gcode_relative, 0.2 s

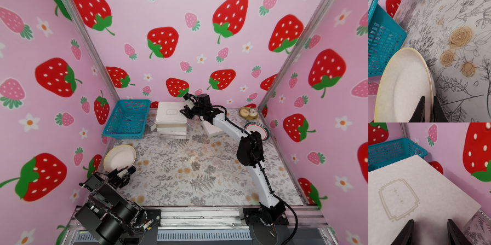R 565 87 188, 55 72 -42, 79 -61 1, 45. L 231 423 38, 83 -14 -55, -52 -57 -64, 12. Camera -51 89 798, 64 -1 -77, -1 -100 0

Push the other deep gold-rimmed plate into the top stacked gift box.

T1 G91 G1 X0.5 Y0.5 Z0.5 A0.3 B-0.3 C0.0 S46.0
T2 G91 G1 X0.2 Y-0.4 Z-0.6 A-0.2 B0.1 C0.1 S0.0
